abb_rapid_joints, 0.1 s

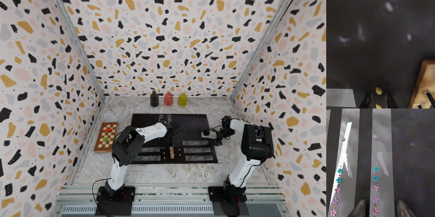R joints -9 110 64 -54 -37 -103, 303 -250 24, -3 61 -79, 100 2 -2, 43. L joints -44 117 81 -55 0 -48, 262 42 21, -1 0 -100, 6 -100 0, 16. Camera -122 60 878, 65 -1 -76, 0 -100 1
T_ROB_R: MoveAbsJ [-9.1,109.9,64.2,-53.5,-36.6,-102.5], vmax, fine, tool0;
T_ROB_R: g_MoveTo 42.9;
T_ROB_L: MoveAbsJ [-44.2,117.0,81.3,-55.3,0.4,-48.1], vmax, fine, tool0;
T_ROB_L: g_MoveTo 16.1;

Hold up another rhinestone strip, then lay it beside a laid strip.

T_ROB_R: MoveAbsJ [-9.0,109.7,64.4,-53.2,-36.4,-103.1], vmax, fine, tool0;
T_ROB_R: g_MoveTo 43.1;
T_ROB_L: MoveAbsJ [-44.2,117.1,81.4,-55.6,0.1,-48.6], vmax, fine, tool0;
T_ROB_L: g_MoveTo 20.8;
